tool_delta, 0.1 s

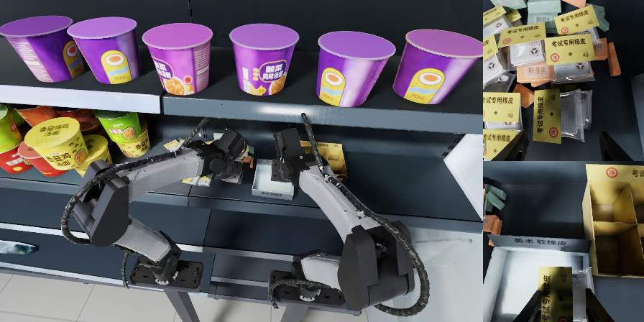R 141 596 552, 7 75 65, 100 -1 -9, 42. L -44 618 572, 10 79 60, 98 4 -21, 71. Camera 657, 0 70 71, 100 0 0

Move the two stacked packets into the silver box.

R517498495499506502458 L501505493496502499499
